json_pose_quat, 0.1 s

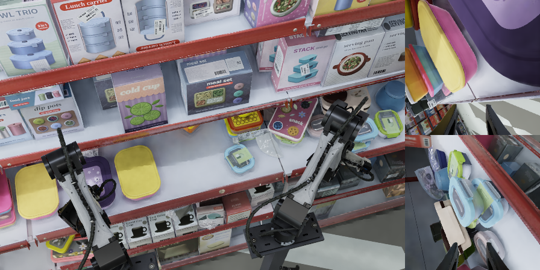R 280 -564 115, 50 -68 -53, -31 44 -85, 34. L 281 378 77, 49 57 -66, -49 -45 -74, 35. Camera -423 113 1562, 50 -13 -85, -25 -97 0
{"right": {"position": [0.280, -0.564, 0.115], "rotation": [0.151, -0.269, 0.834, -0.458], "gripper": 0.034}, "left": {"position": [0.281, 0.378, 0.077], "rotation": [0.390, -0.842, 0.351, -0.126], "gripper": 0.035}}

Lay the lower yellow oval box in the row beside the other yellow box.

{"right": {"position": [0.277, -0.572, 0.103], "rotation": [0.131, -0.248, 0.842, -0.460]}, "left": {"position": [0.298, 0.379, 0.081], "rotation": [0.392, -0.831, 0.356, -0.172], "gripper": 0.036}}
